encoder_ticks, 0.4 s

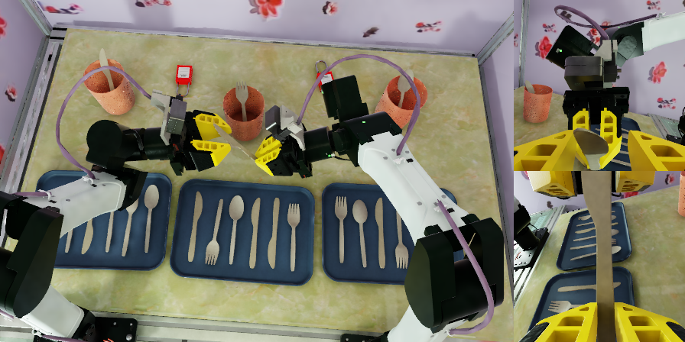R joints 22 109 84 -41 -65 -49, 336 -22 186, -16 91 -39, 97 6 -25, 11. L joints -18 103 47 75 67 -31, 340 45 254, 9 -99 13, -97 -6 22, 34. Camera 57 -23 879, 34 1 -94, 7 -100 1
2295,3291,3003,1576,1307,1486,11,1846,3223,2587,2907,2814,1700,34

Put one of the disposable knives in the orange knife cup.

2295,3291,3003,1576,1307,1486,0,1845,3232,2589,2903,2810,1702,29
